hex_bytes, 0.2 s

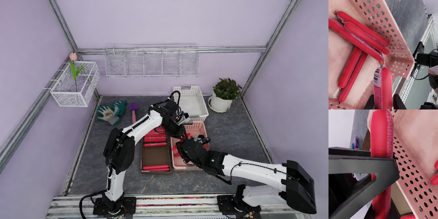R 72 723 360, -45 58 68, 40 81 -42, 16. L 110 724 397, 67 70 -23, 52 -67 -52, 23. Camera 870, 0 77 64, 100 0 0

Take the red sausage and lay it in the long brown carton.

80E8058057F880A803E3B8018098098097FA7FFE39
